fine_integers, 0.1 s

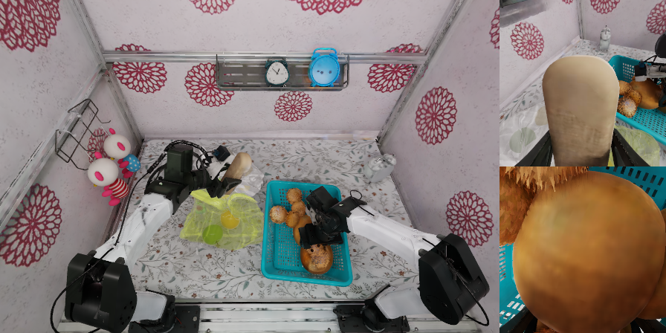R 213 -157 68, 6 14 -99, 17 -98 -13, 80. L 354 109 258, 47 -78 -42, -87 -48 -8, 60. Camera -127 61 885, 63 -1 -78, -1 -100 0
21302,-15741,6755,-29916,-2544,-1159,7980,35400,10857,25772,19490,-12194,13190,6025

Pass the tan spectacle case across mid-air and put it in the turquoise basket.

20992,-15485,7134,-29715,-2630,-940,9219,33184,8321,27324,17548,-12633,13395,2006
